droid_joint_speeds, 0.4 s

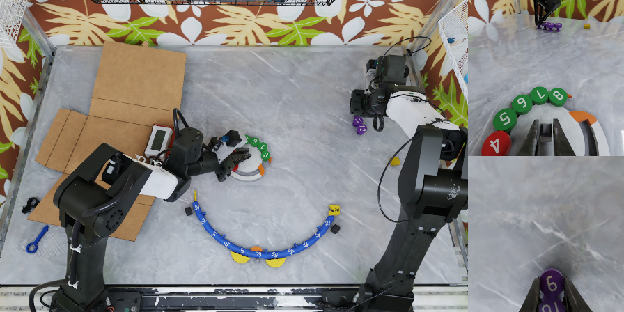R joints -7 124 90 -25 -1 -2, 522 -368 33, 49 -4 -87, -8 -100 0, 25. L joints -32 124 52 48 34 15, 371 -38 37, 34 -88 -34, -93 -36 0, 11. Camera -4 -2 854, 41 -1 -91, -1 -100 0

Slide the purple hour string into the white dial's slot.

[0.13, -0.36, -0.41, 0.11, 0.02, 0.04, 1.00, 0.00, 0.00, 0.00, 0.00, 0.00, 0.00, 1.00]
